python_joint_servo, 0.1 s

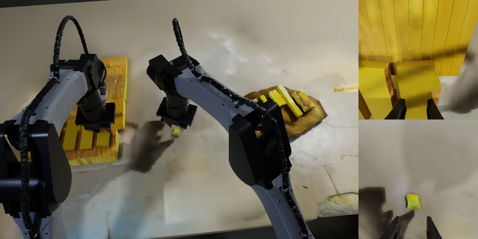R joints 29 139 125 -75 0 55, 416 -18 46, 2 1 -100, -44 -90 -2, 36. L joints -7 126 106 -70 0 -4, 424 200 56, 0 0 -100, -4 -100 0, 29. Camera 23 22 707, 53 -6 -84, -12 -99 0
right.servo_j([0.503, 2.426, 2.181, -1.307, -0.002, 0.960])
right.gripper.move(0.036)
left.servo_j([-0.121, 2.207, 1.856, -1.222, -0.001, -0.078])
left.gripper.move(0.029)

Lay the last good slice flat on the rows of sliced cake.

right.servo_j([0.507, 2.442, 2.176, -1.300, 0.005, 0.958])
right.gripper.move(0.035)
left.servo_j([-0.121, 2.207, 1.856, -1.222, 0.002, -0.077])
left.gripper.move(0.026)
